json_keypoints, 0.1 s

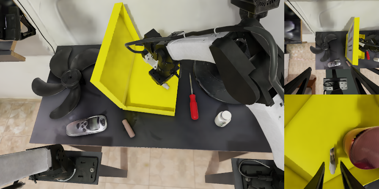R 357 20 36, 10 14 -98, 70 -71 -3, 35. L 273 346 423, 50 -2 -86, -2 -100 1, 92. Camera -13 -2 715, 40 13 -91, 6 -99 -12
{"right": {"points": [344.1, 3.3, 154.6, 337.2, 39.5, 37.1, 375.8, 0.5, 35.7]}, "left": {"points": [212.4, 348.1, 526.3, 271.7, 290.2, 423.0, 273.7, 402.0, 422.1]}}

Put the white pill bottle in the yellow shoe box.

{"right": {"points": [344.4, -1.3, 137.3, 336.5, 31.0, 18.7, 374.9, -8.9, 18.2]}, "left": {"points": [212.3, 348.1, 526.2, 271.7, 290.3, 423.0, 273.7, 402.0, 422.1]}}
